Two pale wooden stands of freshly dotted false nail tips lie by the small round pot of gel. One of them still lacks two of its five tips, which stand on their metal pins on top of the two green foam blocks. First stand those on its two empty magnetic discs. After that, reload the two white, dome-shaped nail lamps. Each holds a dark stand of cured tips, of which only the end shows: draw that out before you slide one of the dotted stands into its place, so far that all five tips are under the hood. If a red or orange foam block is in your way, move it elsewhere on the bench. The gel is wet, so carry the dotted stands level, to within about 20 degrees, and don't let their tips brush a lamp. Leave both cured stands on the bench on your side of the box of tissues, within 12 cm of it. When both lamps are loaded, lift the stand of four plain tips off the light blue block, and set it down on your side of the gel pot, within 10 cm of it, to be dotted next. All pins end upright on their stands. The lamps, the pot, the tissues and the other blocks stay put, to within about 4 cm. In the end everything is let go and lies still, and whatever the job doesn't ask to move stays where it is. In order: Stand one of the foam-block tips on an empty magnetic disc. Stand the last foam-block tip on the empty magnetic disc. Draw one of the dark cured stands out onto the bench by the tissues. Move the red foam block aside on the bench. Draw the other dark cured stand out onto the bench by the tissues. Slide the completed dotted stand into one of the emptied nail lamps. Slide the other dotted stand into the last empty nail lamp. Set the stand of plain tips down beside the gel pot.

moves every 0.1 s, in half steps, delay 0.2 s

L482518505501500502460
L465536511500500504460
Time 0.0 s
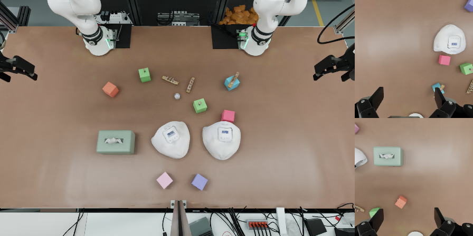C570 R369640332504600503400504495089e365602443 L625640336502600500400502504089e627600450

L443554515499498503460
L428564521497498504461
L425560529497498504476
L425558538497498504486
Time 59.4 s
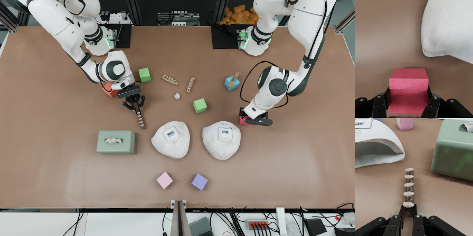C570 R440759347524571434406501467017e368617416 L599752340502600499401502512059e623610428

R410474494494526501490 L522504504
R406474496494526501490 L518508504
R406474496493528499490 L513514503
R400474497491528500490 L508518503
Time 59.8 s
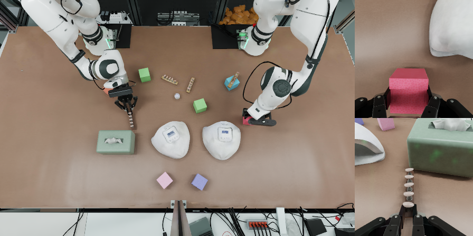C570 R427759347517571432403501477017e365614419 L603752340502600499401502511059e624610428

R415472496491524500490 L505518502
R419478496492522502490e489476535 L503520501
R426482495492522502490e485482528 L500520500
R433486496492520502490 L499520498
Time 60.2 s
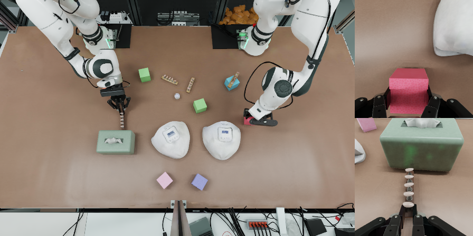C570 R416760346510571430401501487017e362613421 L605753340502600500401502511059e624610428

R440490497494518501490 L499518498
R452490498494516501490 L499516498
R465488497493512499490 L499514498
R476492497493510499490e488498506 L499510498
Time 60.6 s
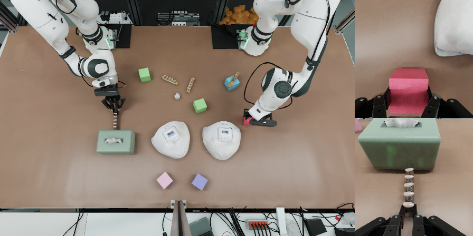C570 R407760346504571430400500494017e359612422 L605755340502600500401502511059e624611427

R483496497493508499490e481502498 L499508498
R487502497493508499490 L499508498
R487510497496506500490 L499508498
R492516497496504500490 L499508498
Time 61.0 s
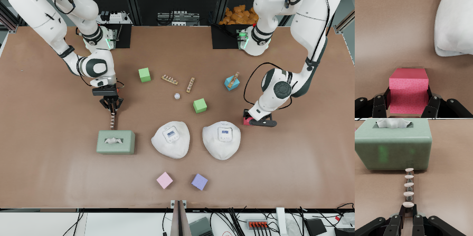C570 R404760346502570429400500497017e357612422 L605756340502600500401502511059e624611426

R494514496 L500506500
R496508496e477514485
R495504494e479510490
R495500494 L496498500
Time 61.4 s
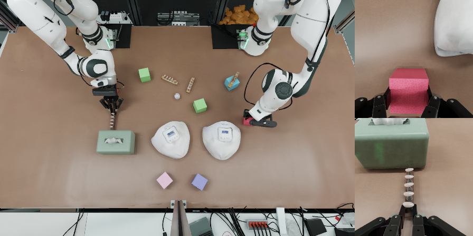C570 R403762346501570429400501499017e355614421 L605757340500600500401500512059e625612426

R495498494 L496498500
R496496493 L497498499
R500496496 L496498500
R499496498 L497498499
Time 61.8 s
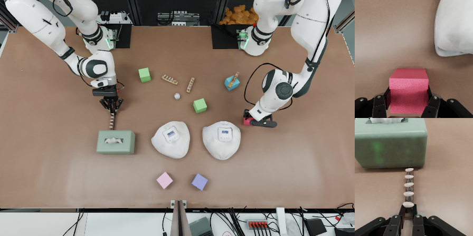C570 R403763346501570428400501500017e353615420 L605757340500600500401500512059e625612425

L497498499
hold
hold
hold
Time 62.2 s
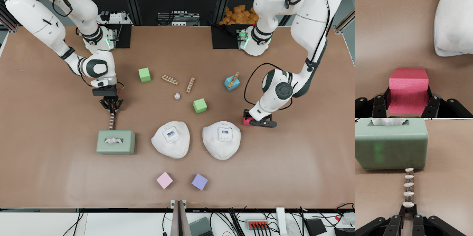C570 R403762346501568427400500499017e353615420 L605757340500600500401500512059e625612425

hold
hold
R502500499500502500528 L500498500499498498515
R502500499500502500529 L500498500499498498515
R502500499500502500528 L500498500499498498515
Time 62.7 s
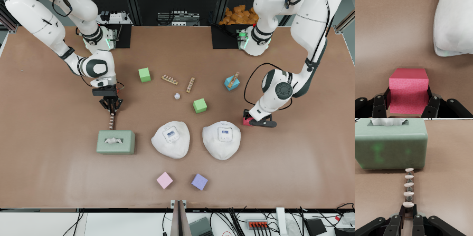C570 R402762346501568427400500499017e353615420 L605757340500600500401500512059e625612425

R500500500502502499519 L500498500499498498510
R501502502502502499507
hold
hold
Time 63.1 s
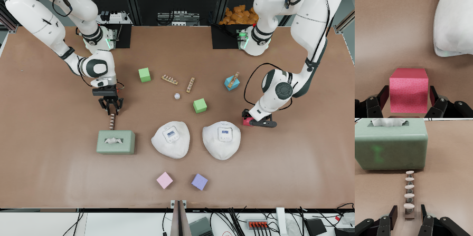C570 R402762345501568427400500499045e353615420 L605757340500600500401500512074e625612425

hold
hold
hold
L504498500
